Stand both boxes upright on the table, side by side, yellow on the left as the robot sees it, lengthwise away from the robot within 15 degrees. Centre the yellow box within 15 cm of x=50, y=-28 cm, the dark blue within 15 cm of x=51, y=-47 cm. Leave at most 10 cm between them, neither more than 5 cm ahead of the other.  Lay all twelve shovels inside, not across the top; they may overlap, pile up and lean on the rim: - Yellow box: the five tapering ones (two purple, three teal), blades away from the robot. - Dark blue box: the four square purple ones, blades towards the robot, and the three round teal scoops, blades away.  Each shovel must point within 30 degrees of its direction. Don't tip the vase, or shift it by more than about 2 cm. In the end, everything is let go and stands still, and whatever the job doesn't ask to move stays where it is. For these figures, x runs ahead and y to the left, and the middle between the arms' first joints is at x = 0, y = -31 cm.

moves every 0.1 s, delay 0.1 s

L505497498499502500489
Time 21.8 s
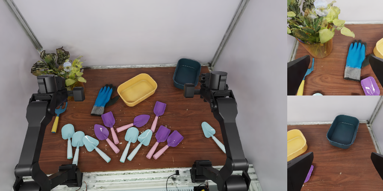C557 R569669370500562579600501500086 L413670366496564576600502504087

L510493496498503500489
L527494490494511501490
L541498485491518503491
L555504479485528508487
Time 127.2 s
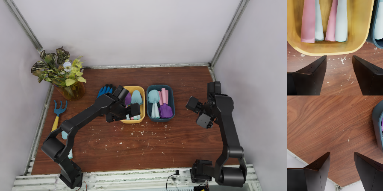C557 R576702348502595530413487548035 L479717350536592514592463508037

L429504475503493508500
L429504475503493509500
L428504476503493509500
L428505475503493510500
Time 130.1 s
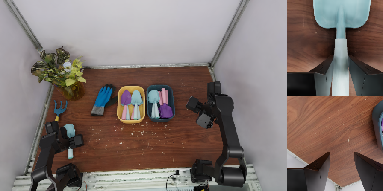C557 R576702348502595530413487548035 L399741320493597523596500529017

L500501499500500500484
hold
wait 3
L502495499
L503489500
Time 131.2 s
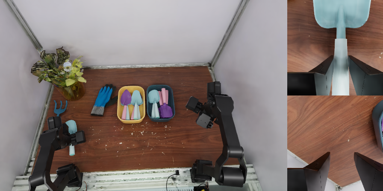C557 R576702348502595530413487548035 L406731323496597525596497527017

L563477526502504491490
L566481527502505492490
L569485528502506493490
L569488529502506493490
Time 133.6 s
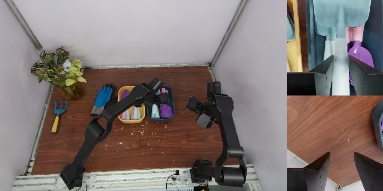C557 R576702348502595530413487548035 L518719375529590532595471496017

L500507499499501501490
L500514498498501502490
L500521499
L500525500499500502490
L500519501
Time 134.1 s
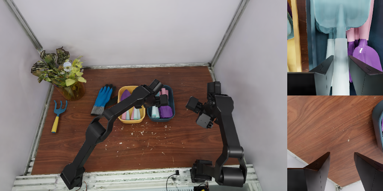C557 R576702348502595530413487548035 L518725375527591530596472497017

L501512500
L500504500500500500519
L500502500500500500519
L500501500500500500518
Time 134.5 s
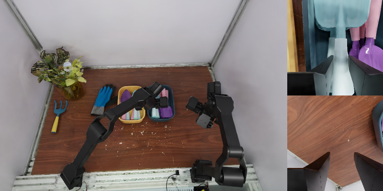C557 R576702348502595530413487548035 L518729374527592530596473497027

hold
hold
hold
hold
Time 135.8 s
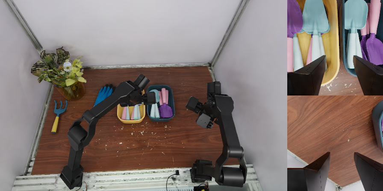C557 R576702348502595530413487548035 L496707368523592530597477497042

L431487482501500505507
L431491482501500506513
L430492482501499506507
L430494483500499506505
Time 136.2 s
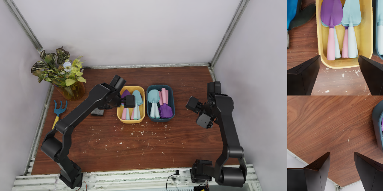C557 R576702348502595530413487548035 L469702360517594531599483497058

L429496483500499506500
L430498482500499507500
L429498482500499508500
L430500482500499509500
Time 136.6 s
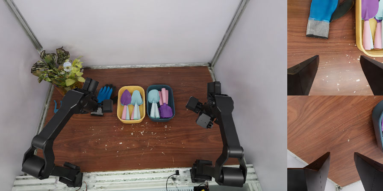C557 R576702348502595530413487548035 L440700353508595531600491499060

L430500483500499509500
L439502485499499507500
L447503487499499506500
L467505491499499504500
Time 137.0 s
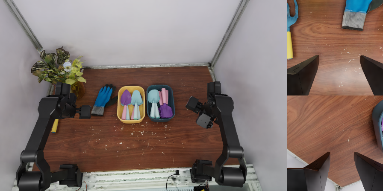C557 R576702348502595530413487548035 L414700346498595530600502500060

L480506495500499503500
L493503499
L497501499
hold
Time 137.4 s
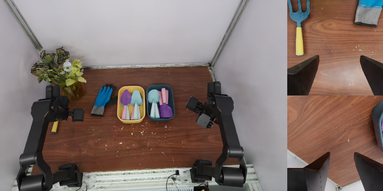C557 R576702348502595530413487548035 L407701344495595530600505501060

hold
hold
hold
hold
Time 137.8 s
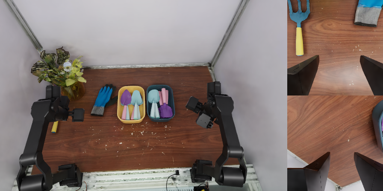C557 R576702348502595530413487548035 L407701344495595530600505501060

hold
hold
hold
hold
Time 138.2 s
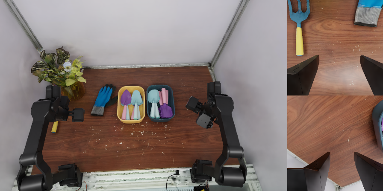C557 R576702348502595530413487548035 L407701344495595530600505501060

hold
hold
hold
hold
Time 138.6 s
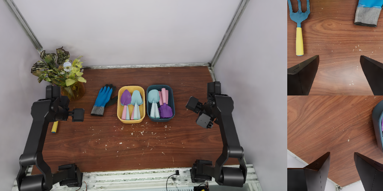C557 R576702348502595530413487548035 L407701344495595530600505501060

done
